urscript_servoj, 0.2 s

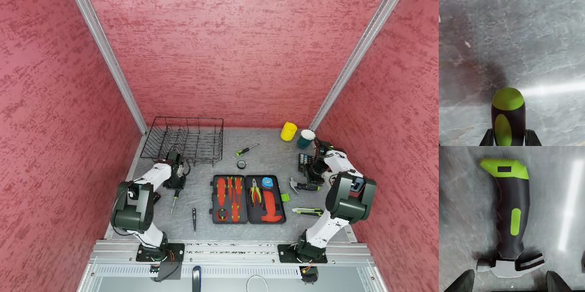R joints -17 103 77 -64 -1 76, 314 -400 78, 0 1 -100, -100 6 0, 65. L joints -6 93 56 -46 1 1, 289 272 38, 10 -1 -100, -13 -99 0, 26. Camera -113 58 898, 62 0 -78, 1 -100 1
servoj([-0.3005, 1.7939, 1.3472, -1.1127, -0.0163, 1.3250]) # right
rq_move(89) # right
servoj([-0.1104, 1.6258, 0.9709, -0.8067, 0.0109, 0.0167]) # left
rq_move(187) # left

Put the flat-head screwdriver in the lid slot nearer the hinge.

rq_move(91) # right
servoj([-0.1589, 1.5486, 1.1717, -1.0350, 0.0072, -0.0351]) # left
rq_move(255) # left
